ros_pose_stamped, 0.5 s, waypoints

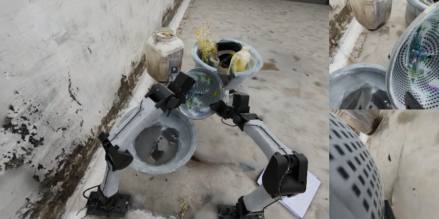R 469 -171 240, 70 49 -52, 2 -74 -68, 7. L 410 46 375, 81 0 -58, 3 -100 4, 53. Camera -130 57 895, 64 3 -77, 9 -100 3
right_pose: {position: {x: 0.4686, y: -0.1710, z: 0.2402}, orientation: {x: -0.861, y: 0.129, z: -0.356, w: 0.339}}
right_gripper: {position: 0.0070}
left_pose: {position: {x: 0.4104, y: 0.0460, z: 0.3746}, orientation: {x: 0.889, y: 0.021, z: 0.457, w: 0.012}}
left_gripper: {position: 0.0530}

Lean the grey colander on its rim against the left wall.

right_pose: {position: {x: 0.4686, y: -0.1701, z: 0.2389}, orientation: {x: -0.862, y: 0.128, z: -0.353, w: 0.340}}
right_gripper: {position: 0.0000}
left_pose: {position: {x: 0.4563, y: 0.0355, z: 0.3254}, orientation: {x: 0.885, y: 0.013, z: 0.463, w: 0.054}}
left_gripper: {position: 0.0520}
